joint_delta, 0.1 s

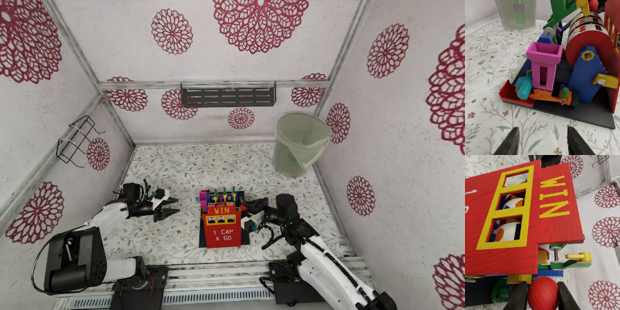R joints 22 42 20 -5 -35 -75, 205 -113 185, 46 82 -35, 57 3 82, 30. L joints 8 79 36 -31 67 71, 245 182 139, 23 -90 -36, -97 -25 1, 44. Camera -116 -46 884, 65 -3 -76, -4 -100 0

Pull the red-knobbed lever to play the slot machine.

R510492467483480532495 L500500500500500500501
